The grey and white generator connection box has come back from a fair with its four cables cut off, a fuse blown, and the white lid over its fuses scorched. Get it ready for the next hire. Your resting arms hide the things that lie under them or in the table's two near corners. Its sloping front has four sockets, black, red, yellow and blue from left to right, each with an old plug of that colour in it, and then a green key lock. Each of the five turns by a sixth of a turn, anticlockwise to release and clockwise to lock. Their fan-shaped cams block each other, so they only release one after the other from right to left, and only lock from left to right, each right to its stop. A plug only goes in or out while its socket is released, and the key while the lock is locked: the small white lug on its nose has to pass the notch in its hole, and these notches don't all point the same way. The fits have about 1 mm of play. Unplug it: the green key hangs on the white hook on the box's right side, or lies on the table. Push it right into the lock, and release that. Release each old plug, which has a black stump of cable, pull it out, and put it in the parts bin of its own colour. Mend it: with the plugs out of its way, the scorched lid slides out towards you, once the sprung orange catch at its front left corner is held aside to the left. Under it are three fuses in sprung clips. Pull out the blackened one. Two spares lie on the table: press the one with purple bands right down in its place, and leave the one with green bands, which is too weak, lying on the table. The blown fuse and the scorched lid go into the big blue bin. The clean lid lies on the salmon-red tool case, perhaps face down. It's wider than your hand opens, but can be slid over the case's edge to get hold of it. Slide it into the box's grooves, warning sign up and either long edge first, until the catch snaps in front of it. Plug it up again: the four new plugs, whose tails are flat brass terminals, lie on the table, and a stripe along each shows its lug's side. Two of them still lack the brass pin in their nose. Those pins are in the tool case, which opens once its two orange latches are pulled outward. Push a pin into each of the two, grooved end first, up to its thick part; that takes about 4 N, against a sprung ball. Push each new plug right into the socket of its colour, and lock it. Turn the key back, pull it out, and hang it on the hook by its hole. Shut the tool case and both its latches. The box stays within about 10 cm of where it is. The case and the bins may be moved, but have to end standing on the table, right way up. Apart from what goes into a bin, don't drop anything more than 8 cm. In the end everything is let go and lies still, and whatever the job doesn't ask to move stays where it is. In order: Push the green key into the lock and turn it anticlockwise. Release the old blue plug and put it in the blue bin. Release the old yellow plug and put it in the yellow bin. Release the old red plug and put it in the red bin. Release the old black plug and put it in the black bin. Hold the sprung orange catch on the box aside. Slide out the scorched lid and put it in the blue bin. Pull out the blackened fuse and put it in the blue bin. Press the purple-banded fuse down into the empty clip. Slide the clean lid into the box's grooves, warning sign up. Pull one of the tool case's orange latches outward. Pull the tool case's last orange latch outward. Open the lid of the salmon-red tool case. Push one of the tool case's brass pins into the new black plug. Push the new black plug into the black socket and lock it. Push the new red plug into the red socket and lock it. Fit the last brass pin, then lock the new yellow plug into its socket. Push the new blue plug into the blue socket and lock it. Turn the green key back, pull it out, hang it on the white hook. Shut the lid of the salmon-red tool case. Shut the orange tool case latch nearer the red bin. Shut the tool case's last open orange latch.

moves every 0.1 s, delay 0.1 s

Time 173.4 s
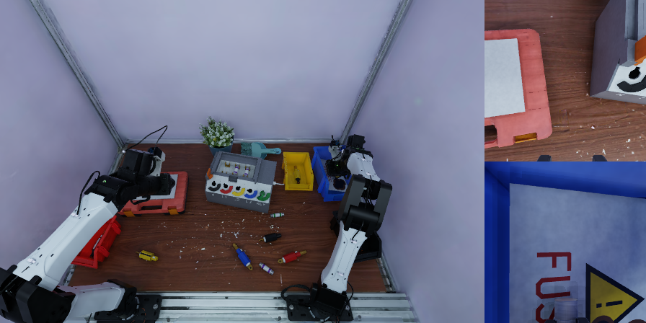C550 R598703410497588548600501504014 L438662367522578559598482488026

R502501499
R502501499
R502501499
R502501499
R502501500
R502501500
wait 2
R501500500500500499518 L513504500500508502500
R501500500500500499518 L526509499499516505500
R501501500500500499515 L537513498498523506500
L541513498498526507500
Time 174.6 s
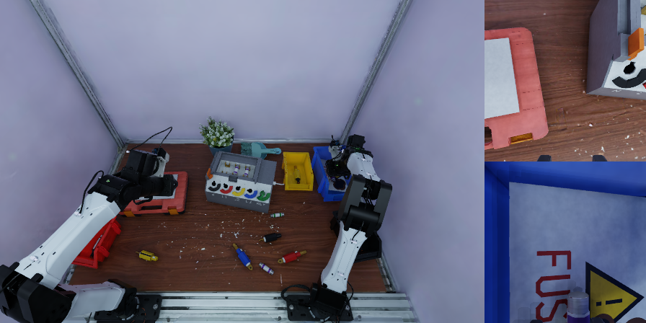C550 R598703410498588547600501504030 L442664366524579556597484482026

R502486496 L539509498500526506500
R503472491 L538503498502525505500
R503466490 L530500498502521503500
R504454491 L530501497502520503500
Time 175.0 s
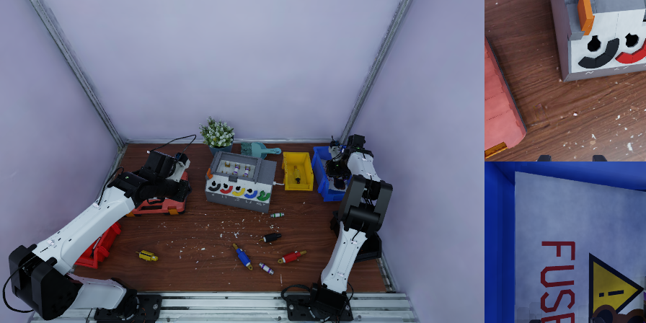C550 R598701408498589546600501504031 L453669364530583547591490460026

R504449490502501500500 L531503496502521503500
R502458489 L530503496502519502500
R501474491 L533505494501522502500
R500489493 L536506493501524503500
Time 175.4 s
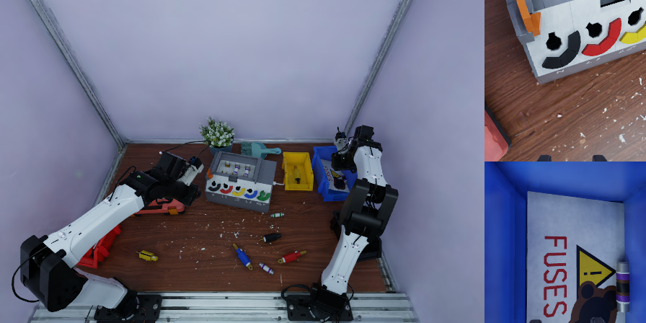C550 R599687407499587548600499504031 L461672362535584541583493444026

R500497496 L541507490501527503500
R500498498 L543509486501529503500
R501497500 L541510484501529502500
R501496501 L541510483502529502500
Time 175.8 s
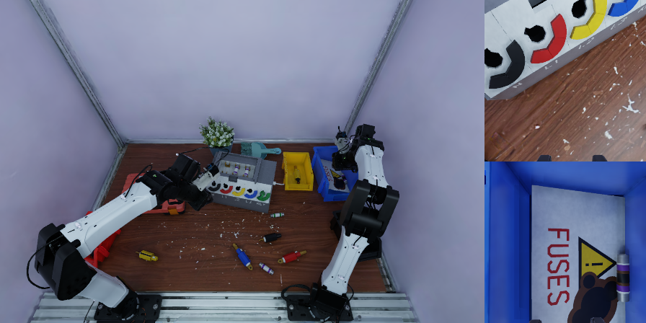C550 R598686405498588547600500504031 L473676359540586531567496426026

R501496501 L540510482502529501500
R501497502 L541510480502529501500
L540511478502529501500
L540511477501530500500
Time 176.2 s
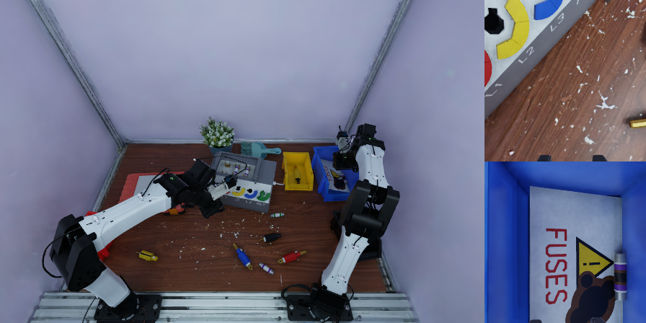C550 R599685405499588547600500503031 L484681352544588520545498411026

L539512475501530500500
L537512474501530500500
L536513471501530499500
L535513469501530499500
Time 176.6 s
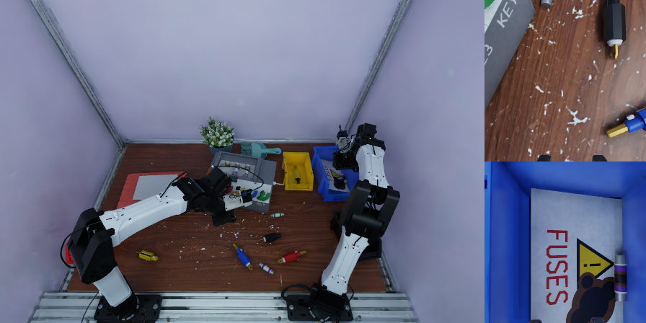C550 R599685405498588547600500503031 L495687345545589508518500402026

L534514467500529498500
L534514467500529498500
L533515465500529497504
L531515464499530497500
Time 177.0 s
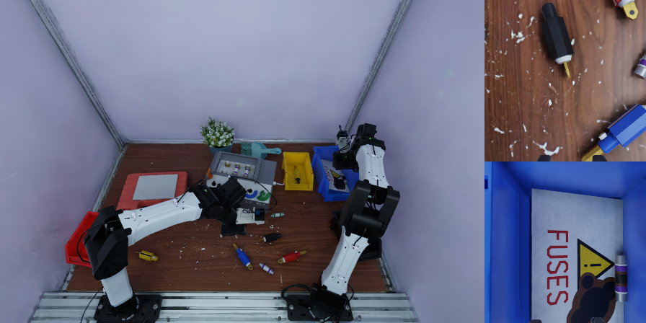C550 R599685405498588548600500503031 L504692335545589497491501400027

L521509473499522497500
L519508475499520497500
L517507475499519497500
L518508474498519497500
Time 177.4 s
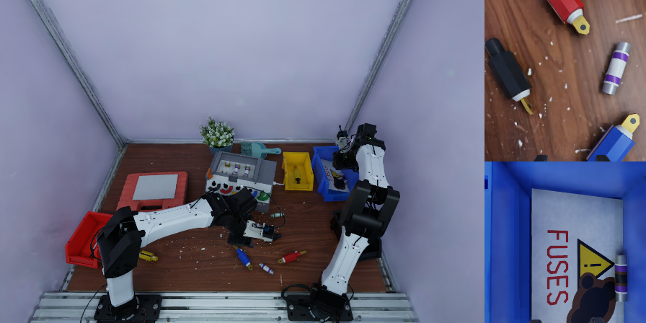C550 R599685405498588548600500503031 L510697326544589488470502405030

L514507479497515498500
L511505481497513498500
L510504483497512498500
L509504483497511498500
